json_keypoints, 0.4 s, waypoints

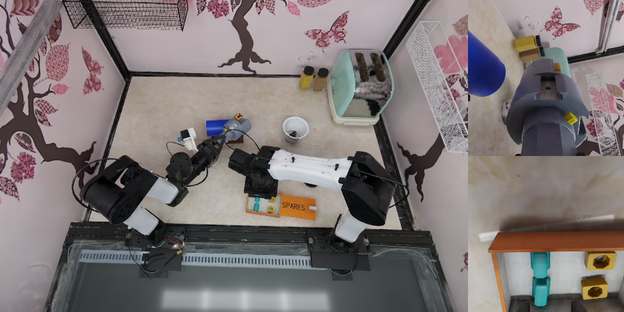R 142 -45 66, -2 -2 -100, -13 -99 3, 27. L 300 89 153, 77 -63 -3, -12 -20 97, 34. Camera -130 20 875, 46 3 -89, 3 -100 -2
{"right": {"points": [144.0, -42.5, 185.8, 145.0, -22.3, 65.3, 138.7, -68.7, 66.5]}, "left": {"points": [207.0, 165.0, 157.1, 296.6, 83.7, 179.2, 303.1, 94.4, 126.9]}}

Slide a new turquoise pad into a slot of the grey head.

{"right": {"points": [147.0, -41.6, 143.2, 149.2, -18.9, 23.1, 143.0, -65.5, 23.4]}, "left": {"points": [206.9, 165.0, 157.1, 298.4, 87.0, 162.9, 300.9, 91.0, 143.4]}}
